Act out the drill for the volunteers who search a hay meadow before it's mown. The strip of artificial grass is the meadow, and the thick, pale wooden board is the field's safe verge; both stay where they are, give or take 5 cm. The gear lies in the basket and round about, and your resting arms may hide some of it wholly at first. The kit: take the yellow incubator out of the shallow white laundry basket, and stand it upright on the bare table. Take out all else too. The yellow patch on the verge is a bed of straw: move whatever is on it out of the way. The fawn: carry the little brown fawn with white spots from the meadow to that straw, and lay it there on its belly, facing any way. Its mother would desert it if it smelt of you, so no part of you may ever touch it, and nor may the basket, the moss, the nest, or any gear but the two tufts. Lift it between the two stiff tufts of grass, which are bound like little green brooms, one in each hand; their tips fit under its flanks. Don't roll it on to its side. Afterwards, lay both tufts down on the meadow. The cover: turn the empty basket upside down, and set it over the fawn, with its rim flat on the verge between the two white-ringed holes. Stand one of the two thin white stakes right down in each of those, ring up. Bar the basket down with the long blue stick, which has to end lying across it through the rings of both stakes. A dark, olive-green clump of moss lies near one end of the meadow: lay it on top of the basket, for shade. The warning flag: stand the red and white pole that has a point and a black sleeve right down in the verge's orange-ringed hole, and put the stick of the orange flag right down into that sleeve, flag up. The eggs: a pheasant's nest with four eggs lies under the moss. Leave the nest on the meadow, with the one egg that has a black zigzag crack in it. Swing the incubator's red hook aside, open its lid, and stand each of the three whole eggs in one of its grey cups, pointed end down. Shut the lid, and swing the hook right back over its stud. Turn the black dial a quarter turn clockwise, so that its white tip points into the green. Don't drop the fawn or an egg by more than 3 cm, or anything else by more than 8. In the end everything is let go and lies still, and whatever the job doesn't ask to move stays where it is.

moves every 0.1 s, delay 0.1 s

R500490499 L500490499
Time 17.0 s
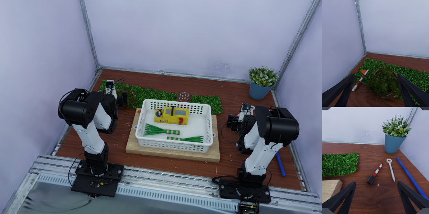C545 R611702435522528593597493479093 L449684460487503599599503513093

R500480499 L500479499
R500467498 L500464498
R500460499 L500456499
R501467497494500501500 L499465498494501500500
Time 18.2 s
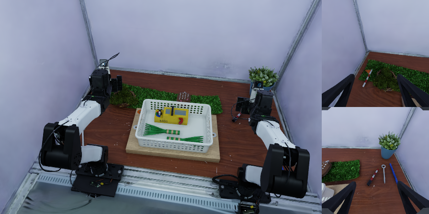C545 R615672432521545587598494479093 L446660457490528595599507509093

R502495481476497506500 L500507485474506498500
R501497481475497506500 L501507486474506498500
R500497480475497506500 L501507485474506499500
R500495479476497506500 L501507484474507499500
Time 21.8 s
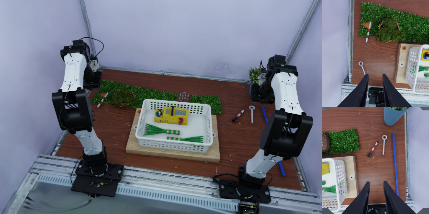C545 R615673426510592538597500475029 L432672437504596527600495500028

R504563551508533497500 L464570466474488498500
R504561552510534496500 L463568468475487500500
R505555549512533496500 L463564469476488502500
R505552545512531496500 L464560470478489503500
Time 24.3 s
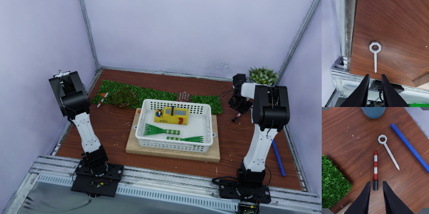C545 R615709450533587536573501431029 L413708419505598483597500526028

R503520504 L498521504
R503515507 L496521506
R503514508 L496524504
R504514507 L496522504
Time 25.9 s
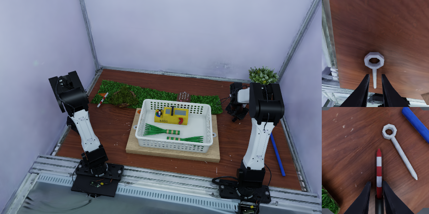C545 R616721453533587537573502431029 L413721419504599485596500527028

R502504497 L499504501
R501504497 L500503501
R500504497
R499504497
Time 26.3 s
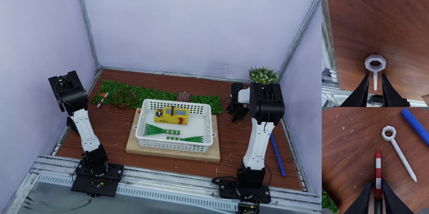C545 R617721453533586538573502432029 L412722419504599484596500527028

R499504496
R499503497
R499503496
R499505497 L500500500499500500472
R499507497 L500500500499500500472
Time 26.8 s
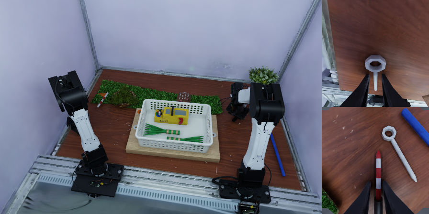C545 R617721453533586538573502432029 L412722419504599484596500527010

R499506497499500500472 L501500500500500500490
R499506497498500500472 L500499500500500500494
R500506495498500500489 L500500500500500500494
R500506493497501500492 L500499500500499500494
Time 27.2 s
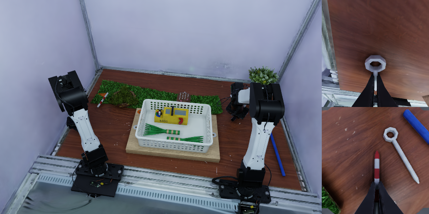C545 R616721454533586539573503432010 L412722419504599484596500527007

R500506493497500500492
R500506493497500500492
R500506493497500500492
R500506493497501500492
R500506493497501500492 L500489500
R500506493497501500492 L500478500
R500496493497501500492 L501468499500504500494
R500485493497501500492 L500460499502508501494
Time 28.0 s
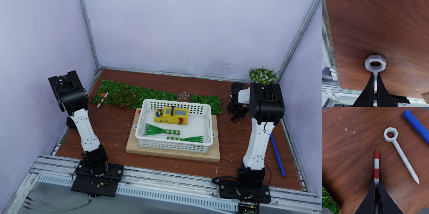C545 R616721454533586540574503432010 L413719419505598482596500527007

R497468493497498500492 L503467494504520501494
R494451492497496500492 L505478489504532500494
R481433489498485500492 L508489486504541500494
R469418492502475501492 L509496484502546500494
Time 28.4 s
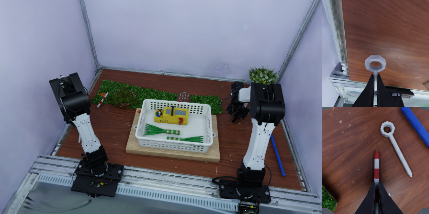C545 R615718448531590531576497435010 L414712417502599486600498506007

R454414492506465501492 L507497486503548501494
R443419490507458502492 L504497490504549502494
R437430481506455502492 L502497492505550503494
R438440474504454502492 L503497492504550503494
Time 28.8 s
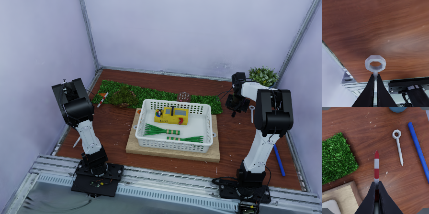C545 R602699443516590540594499465010 L417712411498599487592497462007

R437452467504453502492 L503498493503550504494
R435463462504453502492 L503498493503550504494
R435474456505452502492 L503498492502550504494
R437477455506453503492 L502498492501550505494
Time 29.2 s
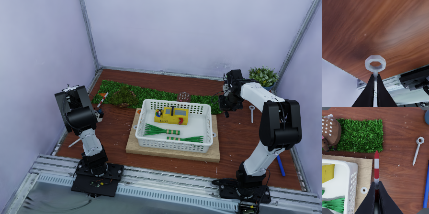C545 R583691431495592540599501510010 L419713407491599491565499424007

R442478453507453503492 L502501494501547505494
R444478453508454504492 L502505494500543505494
R445482447507452506492 L500516498500531504494
R450484445507453506492 L498525502501520503494
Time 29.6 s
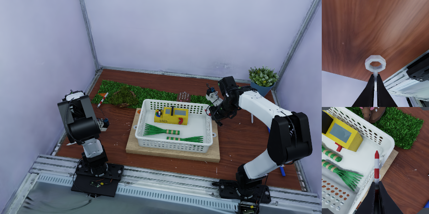C545 R567691415477592533585503553010 L421715403486599494530498405007

R458483444508454507492 L497524506502511503494
R461483443509453508492 L496519509503506503494
R465486439509458509492 L495509511505504503494
R468489434508462509492 L495503510505503503494
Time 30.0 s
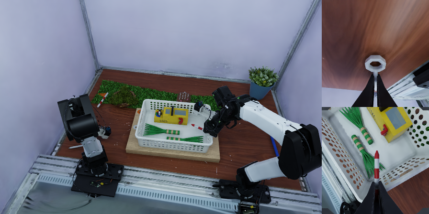C545 R557692397462590520554504584010 L421722403486599494523497403007

R470498434507473508492 L496500507504502502494
R471506438506483507492 L497499505503502502494
R469523457504493506492 L498499503502502502494
R470541473500501504492 L499500503
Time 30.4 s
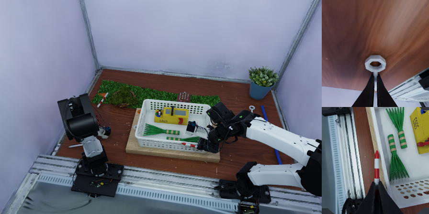C545 R548697373455589509524502597010 L420722404485599496522499403007

R466541501503507506492 L499499502
R458534516507508511492 L499499502
R459522520509506515492 L499499502
R463513519509505517492
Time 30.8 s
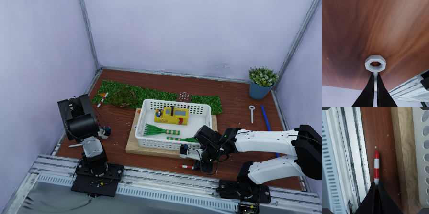C545 R546720369464593506528505596010 L420722404483599497521501402007

R468501517509503517491
R477501512506502512492
R500500500500500500492
R500500500
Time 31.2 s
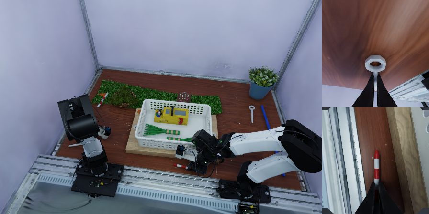C545 R541721372455589511529503596010 L420722405483599497521501402007

R503500499
hold
hold
hold
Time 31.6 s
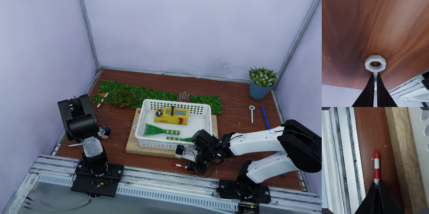C545 R541721372455589510529504596010 L420722405483599497521501402007

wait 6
R501499499500500499520 L500500500500500500522
R501499499500500499520 L500500500500500500522
R501499499500500499516 L500500500500500500516
R502499501
R502499502
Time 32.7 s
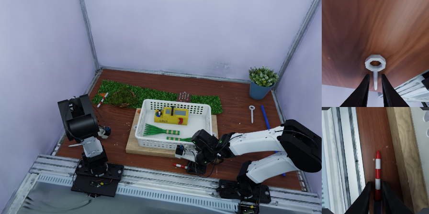C545 R540721372454588509528505596028 L420722405483599497521501402028

R502499502
R502499502
R502499502
R503488501 L501489500
R504477502 L502478500
R506461501 L505463502501499500500
R503444502 L508453504501498500500
R495423504504500504500 L522452504502492498512
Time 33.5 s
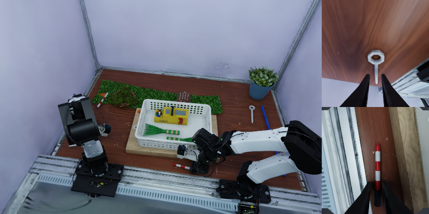C545 R544716371461592507530505595028 L421713407482598501519504402028

R495414503503500505500 L534456502502487496512
R512424513502500503500 L545461501503482495507
R529438523 L550463503504477494500
R547458533500501500500 L552466505505473493500
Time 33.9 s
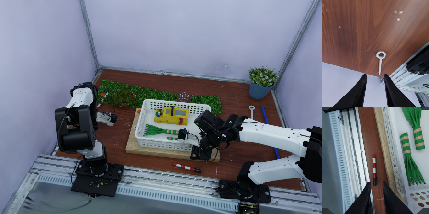C545 R546694378459591512535504594028 L433700410483598505523509403039

R551469534500500500500 L551468506506471492500
R550477537500504500500 L551473507506469492500
R548481540501508500500 L551476509506469491500
R547481545503515500500 L554478512506468491500
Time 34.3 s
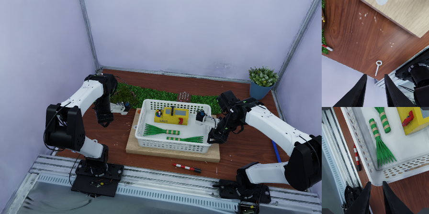C545 R566691392466593512550507586028 L450691414487599510541514410039

R548480550505520499500 L555479514507467491500
R549480554506524498500 L559480517508467490500
R551481557507527497500 L560481518509466489500
R554481560509529496500 L564480520509465488500
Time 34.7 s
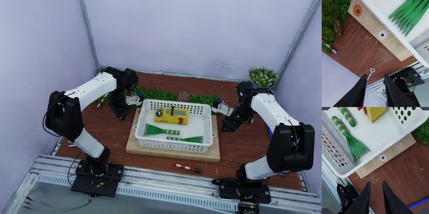C545 R584690406474595517572508569028 L469686418491599514561516422039

R556480563511532496500 L568479523510464488500
R558479566513534496500 L571480526510463487500
R559479568514535496500 L572483526510463486500
R559488568515535496500 L571488528511463486500
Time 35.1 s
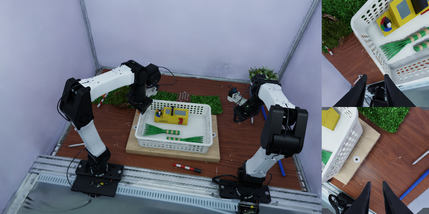C545 R603691422485596524591504541028 L492681423497598519581514443039

R559495568516535497500 L572491530511463486500
R559502567517535497500 L572498531511464485500
R561503570519535497500 L571503531511465485500
R559506570521534497500 L554505526510471487500
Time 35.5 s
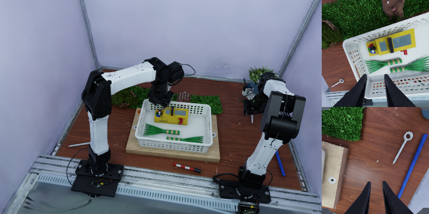C545 R620699436496595530600501508028 L515681429501596526595507470039

R558509570522533497500 L541503522508477489500
R547504561521526497500 L522499517507484492500
R539496554521521496500 L512495515506489494500
R526481543519513496500 L507495512505493496500
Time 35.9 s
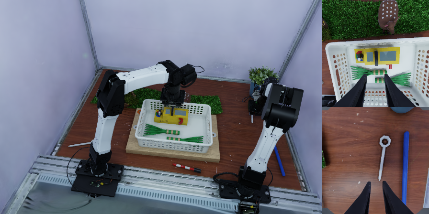C545 R633712447505593536598502482028 L524683432503595530599501485039

R518472535517508495500 L506495510504495498500
R512470528514505496500 L505495509504496498500
R510471525512504496500 L505496509504497498500
R508473523511503496500 L503499507503498499500
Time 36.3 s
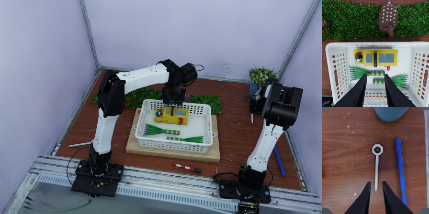C545 R635712450508591540597502477028 L525682434504595532599500489039

R508473522511502496500 L502500505
R506477519510501497500 L502500503
R503483512507501498500 L501499502
R501488506504500499500
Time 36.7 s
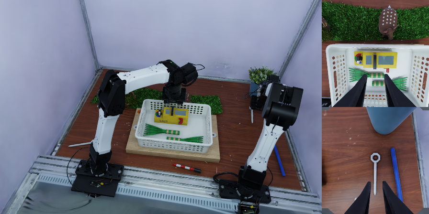C545 R638708455512588547597501474028 L525682435504594534599499490039

R500491502
R500492501
R499494500
R499494500
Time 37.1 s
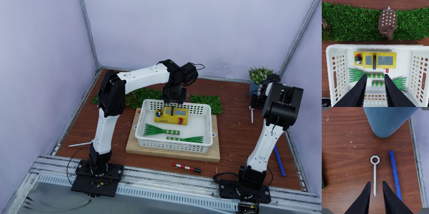C545 R638707456512587548597501474028 L525682435504594534599499490039

R499497500
hold
hold
hold
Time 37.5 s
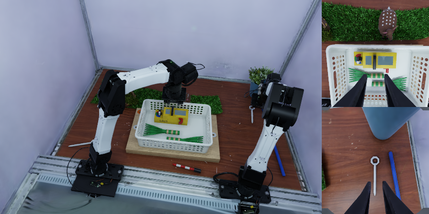C545 R638705456513586549597501474028 L525682435504594534599499490039

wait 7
R500511501 L500510502
R500520504 L500519504
R500530506 L499528505499501501500
R499538505498500501500 L498531505
R498544502496500502500 L499528507
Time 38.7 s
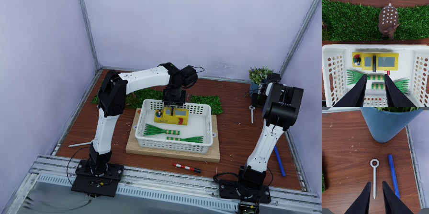C545 R639707458513585551597500474028 L525688435504594534599500489039

R497538500496500502500 L501522506
R496531501497500502500 L502520505
R496527501 L501518504
R496528500 L499518503
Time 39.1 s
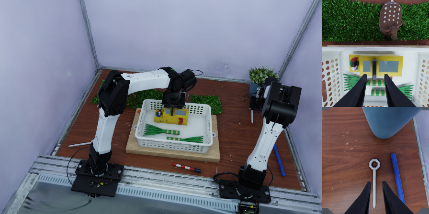C545 R639713459513586550597500474028 L525692437504594535599499489039

R496529499497500502500 L498517502
R496527498497501502500 L499515501
R496527497497501502500 L499515501
R496528497497501502500 L499516501
